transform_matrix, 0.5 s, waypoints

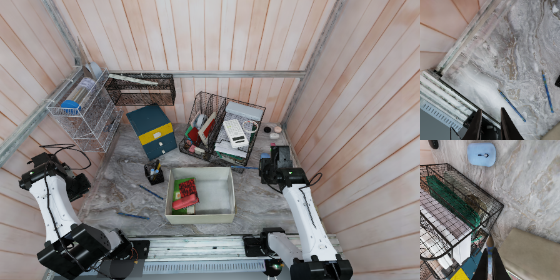R 269 -290 203, 59 8 -80, -81 8 -58, 6. L 176 452 202, 20 16 -97, 64 -77 1, 22. Camera -120 -55 886, 63 -1 -77, -2 -100 0
right matrix: -0.019 -0.808 0.588 0.269 -0.993 0.083 0.082 -0.290 -0.115 -0.583 -0.804 0.203; gripper: 0.006
left matrix: 0.745 0.636 0.200 0.176 0.616 -0.771 0.158 0.452 0.255 0.005 -0.967 0.202; gripper: 0.022

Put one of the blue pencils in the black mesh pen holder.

right matrix: 0.156 -0.421 0.894 0.316 -0.950 -0.313 0.018 -0.168 0.272 -0.851 -0.448 0.254; gripper: 0.000
left matrix: 0.745 0.636 0.201 0.176 0.616 -0.772 0.158 0.452 0.255 0.006 -0.967 0.203
